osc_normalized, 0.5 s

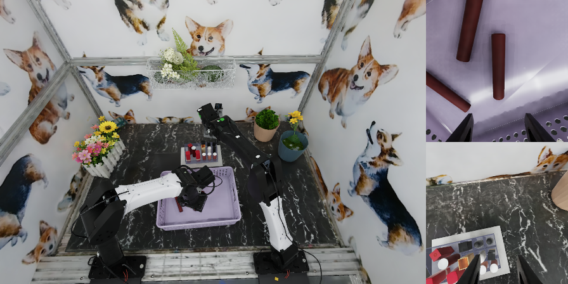R 515 -83 194, 66 -9 -75, -13 -99 0, 40. L 215 24 71, 13 -6 -99, -38 -93 0, 57. Camera -129 -44 889, 64 -2 -77, -3 -100 0

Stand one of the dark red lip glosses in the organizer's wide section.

[0.000, 0.000, 0.000, 0.000, 0.000, 0.000, 0.13, 0.014, -0.010, -0.167, 0.000, 0.000, 0.000, -0.22]
